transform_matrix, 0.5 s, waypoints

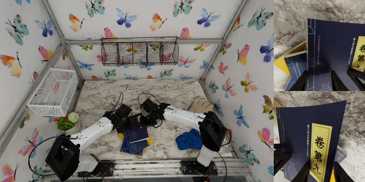R 240 20 88, 4 42 -91, 26 -88 -39, 43. L 224 111 91, 22 -31 -92, 25 -90 36, 42. Camera -122 64 878, 64 -1 -77, -2 -100 0
right matrix: 0.966 0.256 0.045 0.240 0.215 -0.883 0.417 0.020 0.146 -0.393 -0.908 0.088; gripper: 0.043
left matrix: 0.942 0.254 0.221 0.224 0.315 -0.897 -0.311 0.111 0.119 0.362 -0.924 0.091; gripper: 0.042

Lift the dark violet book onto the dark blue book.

right matrix: 0.958 0.264 0.116 0.213 0.194 -0.887 0.420 0.030 0.214 -0.379 -0.900 0.089; gripper: 0.042
left matrix: 0.921 0.284 0.266 0.185 0.359 -0.883 -0.302 0.119 0.149 0.373 -0.916 0.090
